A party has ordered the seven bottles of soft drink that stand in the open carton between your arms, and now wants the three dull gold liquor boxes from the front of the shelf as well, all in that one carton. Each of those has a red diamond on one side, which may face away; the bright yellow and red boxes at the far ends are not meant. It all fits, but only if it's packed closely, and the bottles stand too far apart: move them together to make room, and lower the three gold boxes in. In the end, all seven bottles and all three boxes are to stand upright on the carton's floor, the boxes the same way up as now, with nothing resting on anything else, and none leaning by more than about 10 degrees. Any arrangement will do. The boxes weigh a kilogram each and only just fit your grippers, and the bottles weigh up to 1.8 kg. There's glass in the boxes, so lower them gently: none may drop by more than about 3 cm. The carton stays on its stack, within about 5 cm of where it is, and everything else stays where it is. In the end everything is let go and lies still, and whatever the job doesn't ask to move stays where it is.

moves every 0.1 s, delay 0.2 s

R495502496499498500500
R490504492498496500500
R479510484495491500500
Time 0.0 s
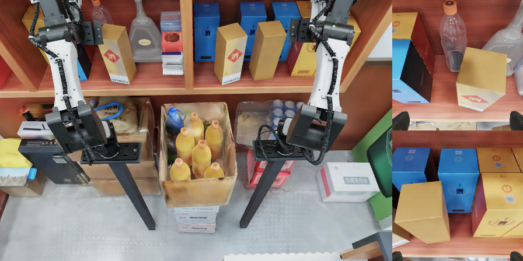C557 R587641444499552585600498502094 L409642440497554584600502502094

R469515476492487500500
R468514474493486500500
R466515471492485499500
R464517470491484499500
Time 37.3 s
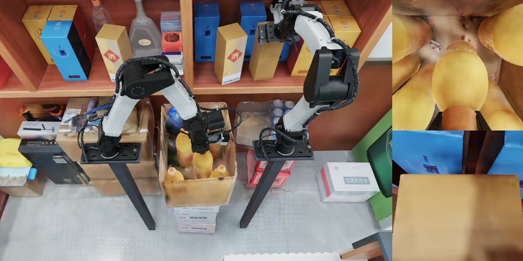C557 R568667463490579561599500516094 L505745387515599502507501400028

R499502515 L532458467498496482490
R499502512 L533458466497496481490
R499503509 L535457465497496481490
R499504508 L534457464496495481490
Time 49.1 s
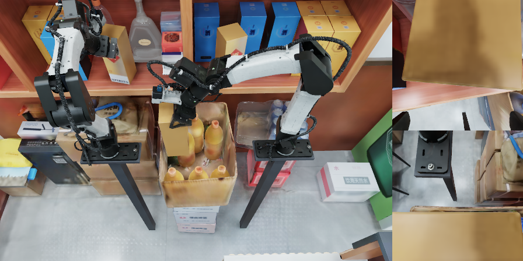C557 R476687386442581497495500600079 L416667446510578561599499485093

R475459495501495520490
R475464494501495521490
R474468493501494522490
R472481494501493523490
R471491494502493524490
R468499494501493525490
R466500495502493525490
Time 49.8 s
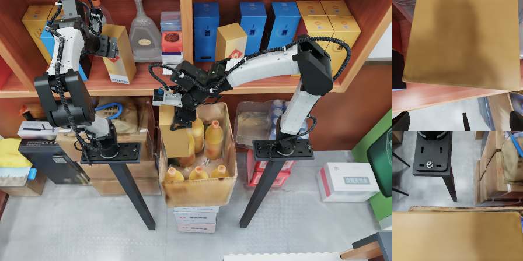C557 R477691385441581496495501600079 L416667446510578561599500485093

R463488495502493526490
R460483495502494527490
R457482495502494529490
R457480495502494529490
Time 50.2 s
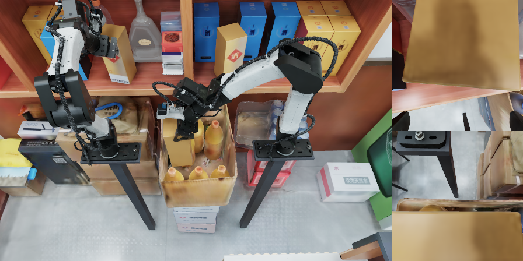C557 R478707385443582495494502600079 L416667446510578561599500485093

R460487494501494527490
R462491493501494526490
R462487493501494525490
R462488493501494525490
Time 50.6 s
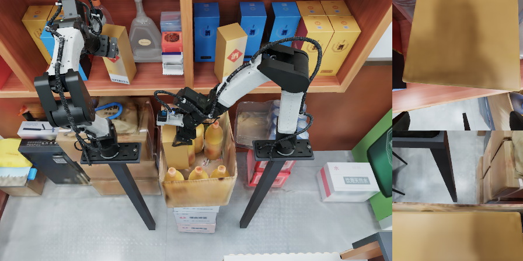C557 R476716385440580496494501600079 L416667446510578561599500485093

R460489494500495526490
R459485494500495527490
R459487495500495527490
R459489494500495527490
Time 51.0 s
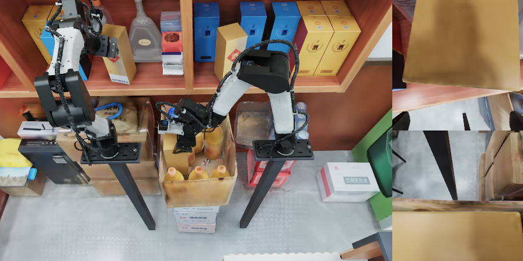C557 R475730385440580495494501600079 L416667446510578561599500485093

R458484494501495527490
R452481495501495528490
R445479497501495530490
R444479498501495530490
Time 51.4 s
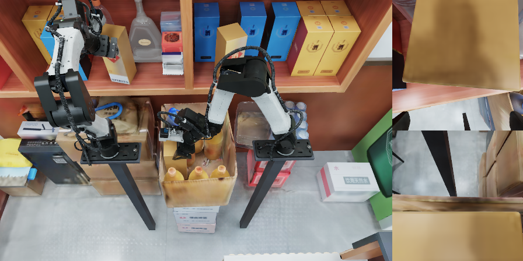C557 R475743385438579495494501600079 L416667446510578561599500485093

R445477498501495530490
R449470497501495530490
R451468497501495529490
R453468496501495527490
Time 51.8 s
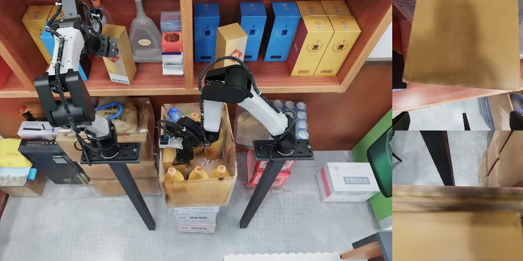C557 R473755385437578495494501600080 L416667446510578561599500485093

R452468497501495527490
R453465496501495527490
R453462496501495527490
R462467496501495522490
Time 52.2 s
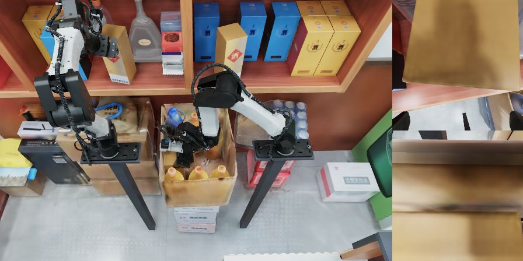C557 R473762385437577495494501600079 L416667446510578561599500485093

R471476495500496517490
R471476495500496517490
R479484494500496512490
R486491494499496508490
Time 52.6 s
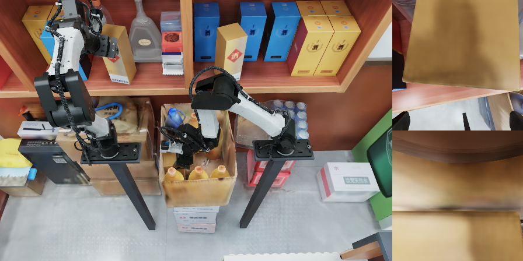C557 R472763385435576495494501600079 L416667446510578562599500485093

R491496494499496506490
R492497494499496506490
R496501493499496504490
R499504493498497502490
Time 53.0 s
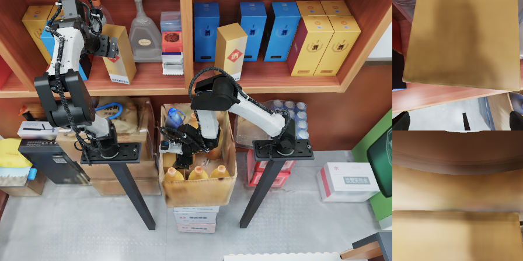C557 R471764385435576495494501600079 L416667446510578562599500485093

R502506493498497500490
R504508493498497499490
R506511492498497498490
R508513492498497497490
R510515492498497496490
R512516492498497495490
R512516492498497495490
R512516492498497495490
R512516492498497495490
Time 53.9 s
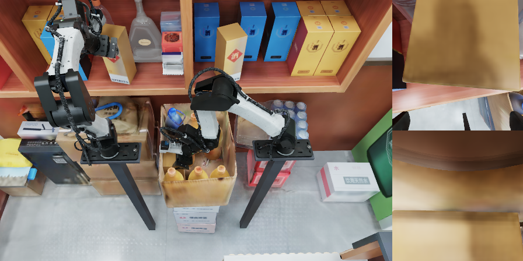C557 R471764385434575495494501600079 L416667446510578562599500485093

R512516492498497495490
R512516492498497495490
R512516492498497495490
R512516492498497495490
R512516492498497495490
R512516492498497495516
R512515492498497495516
R520510491497497492514
R529502488496497489500
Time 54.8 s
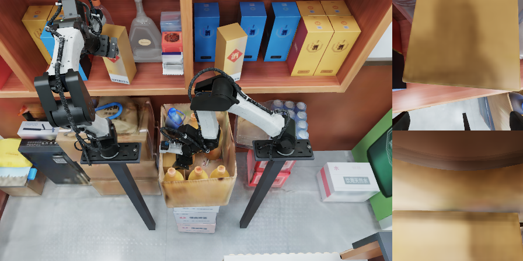C557 R471764385434575496494500600086 L416667446510578562599500485094

R530490488496497489500
R528478488496497490500
R524464490497497491500
R520454492498497492500
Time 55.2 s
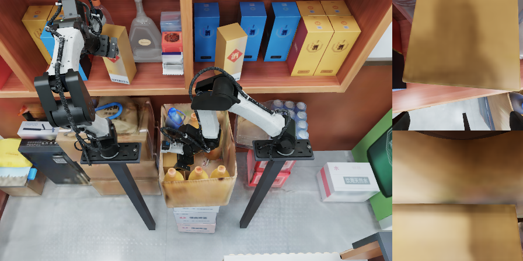C557 R473763385436577496495501600093 L416667446510578562599500485094

R525447497499499491500
R532446500500502488500
R542451506500506488500
R549455511500510488500
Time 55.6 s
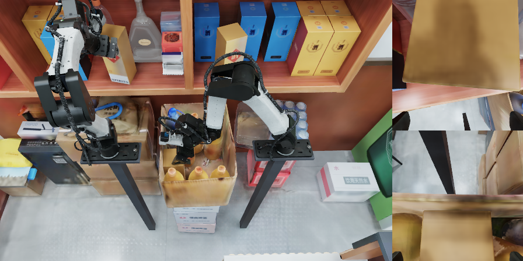C557 R473745385436577496495501600094 L416667446510578562599500485094

R558461517499515489500
R562464521499519491500
R564465523498521492500
R563465523498522493500
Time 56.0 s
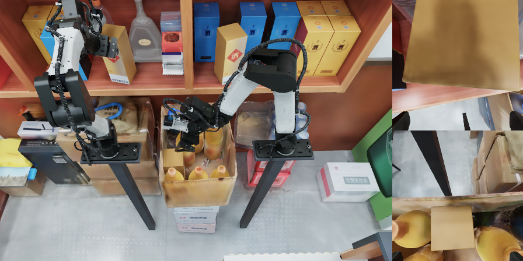C557 R480724389436576502503500600094 L416667446510578562599500485094

R563464524498523493500
R564466523498523493500
R569473523497523491500
R571478523496524489500
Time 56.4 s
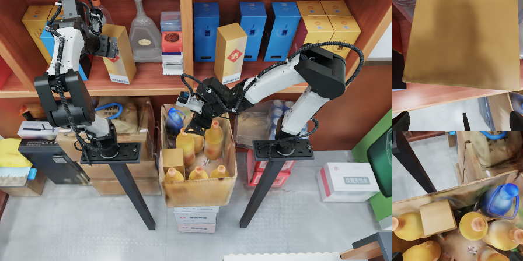C557 R492704398433573517525500597094 L416667446510578562599500485094

R569481524495524488500
R564477525496523490500
R560476527496523491500
R557478528496523492500
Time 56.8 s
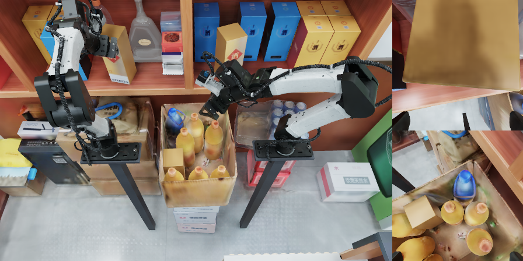C557 R508692408440574532548501588094 L416667446510578562599500485094

R555479528496523492500
R553480528496523493500
R551478527496523494500
R549477527496522495500
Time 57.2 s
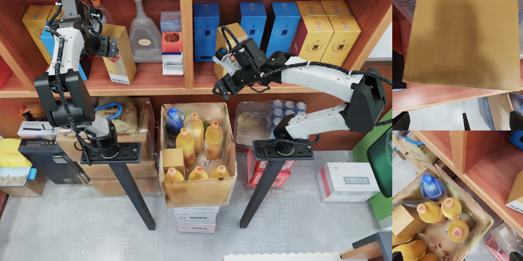C557 R522681421452575545569501572094 L416667446510578562599500485094

R542481526496520495500
R535488523495517495500
R525498512494511495500
R518501512495508496500
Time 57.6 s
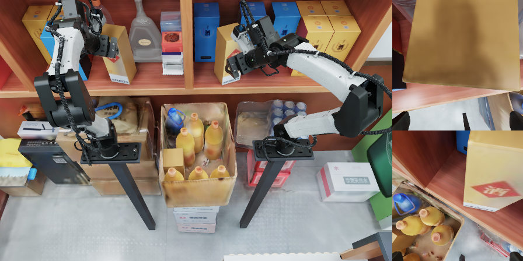C557 R534671432463574555584501555094 L416667446510578562599500485094

R512501512496506496500
R509501513496506497500
R505502510497504497500
R504503508498503497500
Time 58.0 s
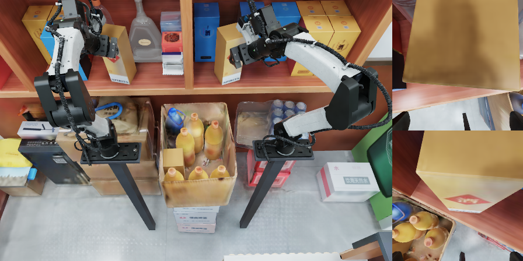C557 R538668440470577557589501545094 L416667446510578562599500485094

R503503507498502497500
R503502507499502498500
R503501507
R503500505
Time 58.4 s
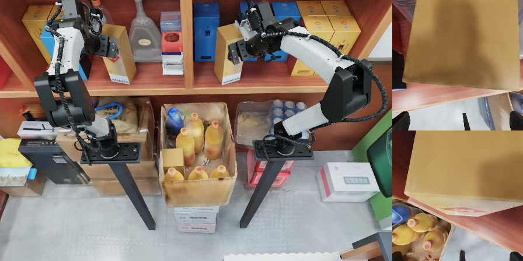C557 R538668444472578556590501543094 L416667446510578562599500485094

R502500507
R501499508
R501499508
R502498505
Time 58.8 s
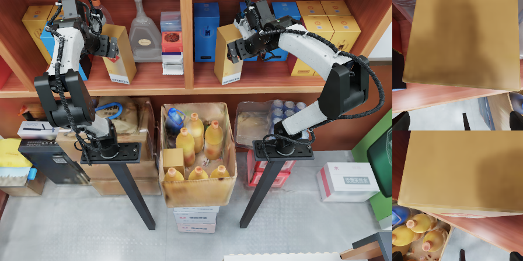C557 R537669445473579555590501543094 L416667446510578562599500485094

R503497503
R504498502
R503498502
R503498501
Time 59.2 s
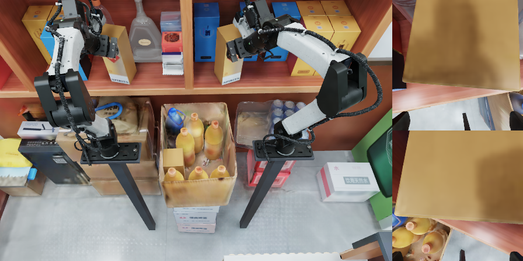C557 R537669447473579555591501542094 L416667446510578562599500485094

R503499501
R503499501
R503499501
R503499501
R503499501
R503499501
R503499501
R502499501
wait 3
R503500499498501498500
R504502498496501497500
R500499506498501499500
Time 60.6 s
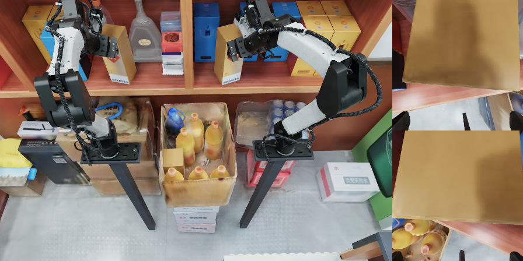C557 R537669447474579556591501542094 L416667446510578562599500485094

R497500512500501500500
R495502514
R493501517
R492500520500501500500
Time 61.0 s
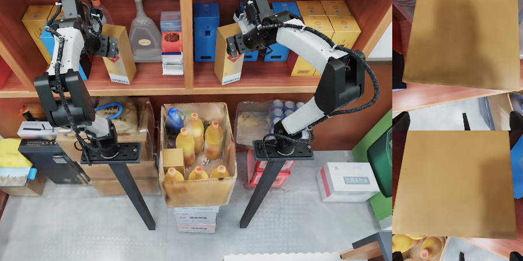C557 R537667450475578557591500540094 L416667446510578562599500485094

R491500522
R492501521
R493501520500502500500
R495501514
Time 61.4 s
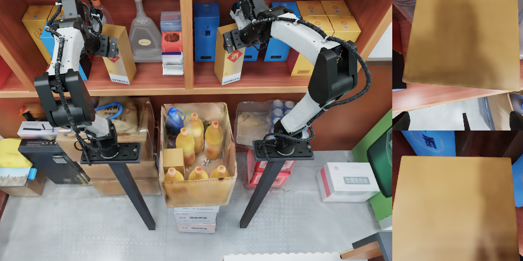C557 R534667457475578557592500540094 L416667446510578562599500485094

R495501512
R496501510
R496502510500502500500
R497502509
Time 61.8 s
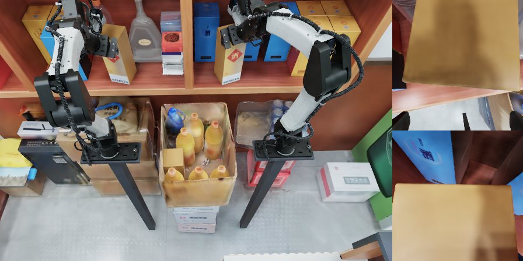C557 R533667461476578558592500539094 L416667446510578562599500485094

R497503508
R495503508
R495504506
R496504504498501500500
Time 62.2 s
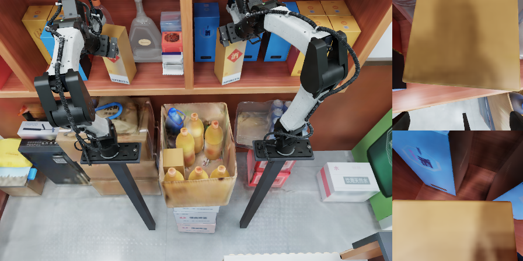C557 R532667464477578558592499538094 L416667446510578562599500485094

R496504502
R497504501
R498505499
R498506498
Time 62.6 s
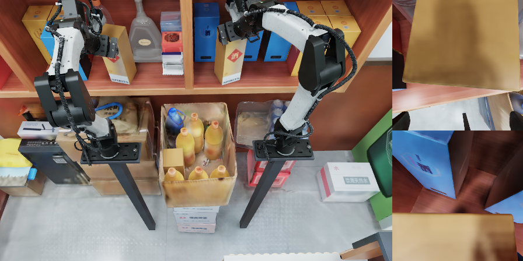C557 R531667466477578559593499538094 L416667446510578562599500485094

R498505498
R498505498
R499505499
R499506499
R499505499
R498505498
R498505498
R498505498
R499505498
R499505498
R499505498
R499505498
R499505498
R500505498
R500505498
R499505498
R499505498
R499505498
R499505498
R500505498
R500504498
R500503498
R500503498
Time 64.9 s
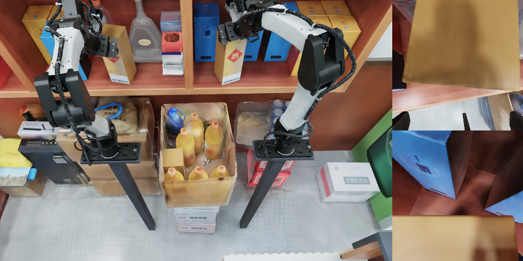C557 R531667466477578558593500537094 L416667446510578562599500485094

R499503498499500500460
R500502498499500500460
R500493501502500500460
R499483504504500502460
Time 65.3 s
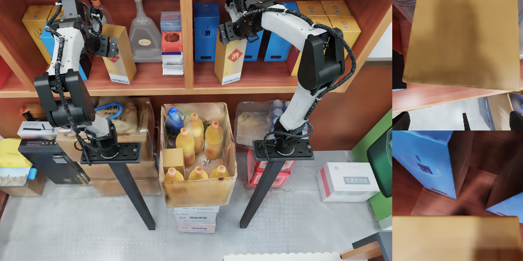C557 R530667466477578558593500537081 L416667446510578562599500485094

R497471509508500504460
R495460513513500506460
R493450514516500508460
R492441517519500509490
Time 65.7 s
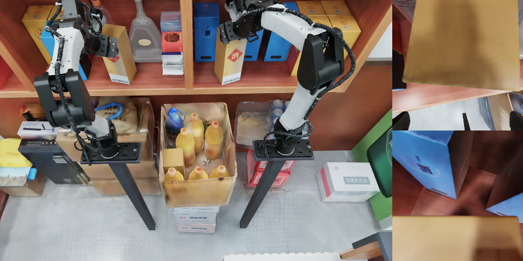C557 R530667467477578558593500537078 L416667446510578562599500485094

R492438518520501510490
R492435519521501510490
R496434509523501511490
R500433499524501511490
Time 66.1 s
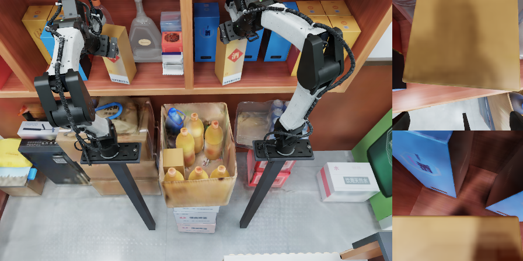C557 R530667466477579557593500537078 L416667446510578562599500485094

R504435485524501512490
R508436472524500512490
R507436474524500512490
R507440475522500512490
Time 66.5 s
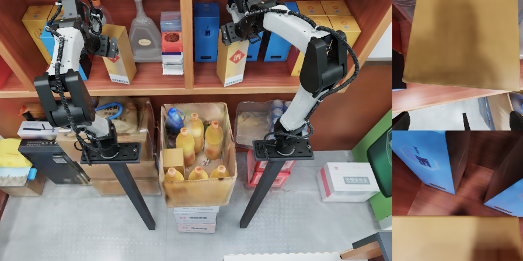C557 R532667464478579558593499536078 L416667446510578562599500485094

R508446475521501512490
R510451474520501511490
R510455469518501510490
R510457468518500510490
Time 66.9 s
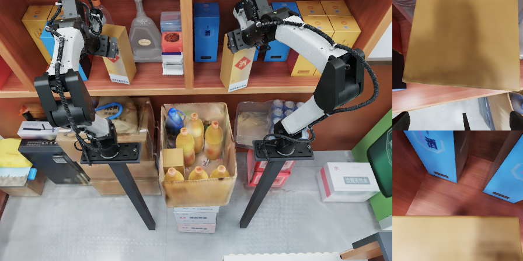C557 R537663450476576560593500537078 L416667446510578562599500485094

R508458473518500511490
R502460473517497511490
R497463473517495511490
R482465474516487511490
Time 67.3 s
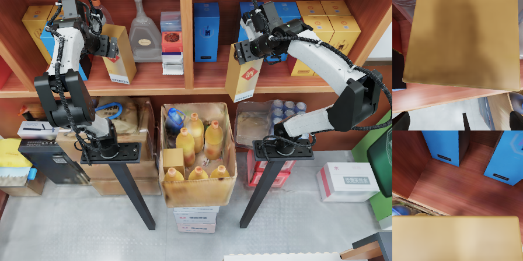C557 R541663436475576560592500539078 L416667446510578562599500485094

R472467475515482512490
R474465488515486512490
R465464495516484514490
R456462499517481516490
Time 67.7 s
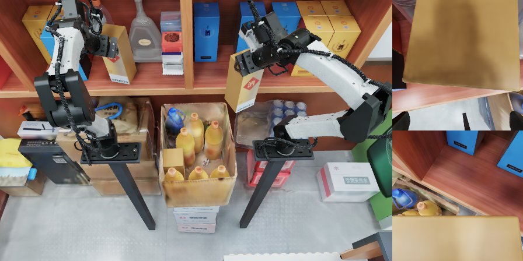C557 R539664425468577556587499550078 L416667446510578562599500485094

R458461502517482516490
R452462499516479517490
R446464495515476517490
R444465489515473517490
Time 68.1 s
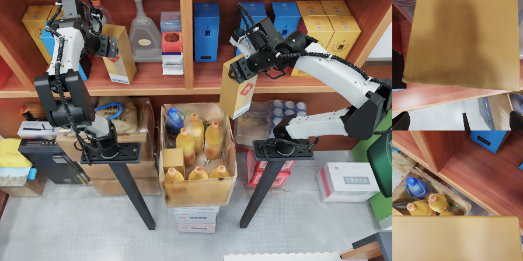C557 R533666420461578550578499562078 L416667446510578562599500485094

R443466484514471518490
R447465481513470518490
R449465479512470519490
R452465477512469519490
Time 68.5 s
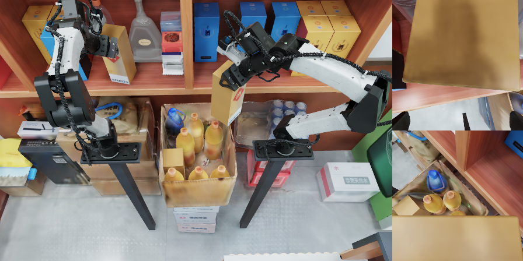C557 R523668413452579539562500578079 L416667446510578562599500485094

R454467474511468519490
R455468471510468518490
R456469469509467518490
R456469467508467519490
